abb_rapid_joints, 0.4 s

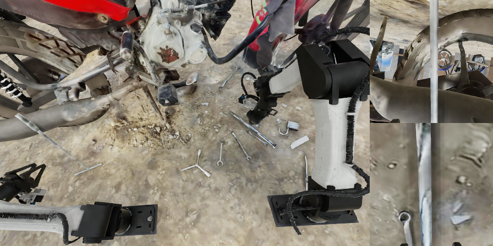R joints 1 137 74 -22 -4 -34, 395 -266 68, 8 6 -100, 58 -82 -1, 34. L joints 83 141 98 -66 67 -78, 200 659 234, 90 -24 -38, 20 97 -14, 54. Camera -12 10 761, 53 9 -84, -5 -99 -13
T_ROB_R: MoveAbsJ [0.7,137.4,73.7,-22.0,-3.5,-34.4], vmax, fine, tool0;
T_ROB_R: g_MoveTo 33.9;
T_ROB_L: MoveAbsJ [83.4,140.6,98.1,-66.4,66.7,-78.0], vmax, fine, tool0;
T_ROB_L: g_MoveTo 53.9;

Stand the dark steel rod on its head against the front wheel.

T_ROB_R: MoveAbsJ [1.6,142.7,74.4,-17.2,-4.1,-33.5], vmax, fine, tool0;
T_ROB_R: g_MoveTo 34.5;
T_ROB_L: MoveAbsJ [83.4,140.2,98.1,-68.6,65.5,-77.7], vmax, fine, tool0;
T_ROB_L: g_MoveTo 54.2;
